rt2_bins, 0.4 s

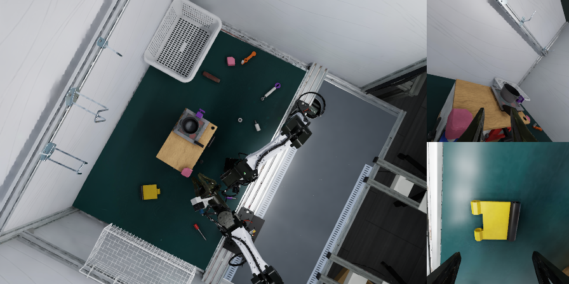R 150 41 61, 1 1 -100, 96 29 1, 91. L 297 154 278, 90 -42 15, -43 -75 50, 34. Camera 286 43 1378, 2 -4 -100, -89 -46 0

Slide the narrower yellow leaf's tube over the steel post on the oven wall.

0 127 126 102 126 128 128 1 128 128 128 128 128 128 158
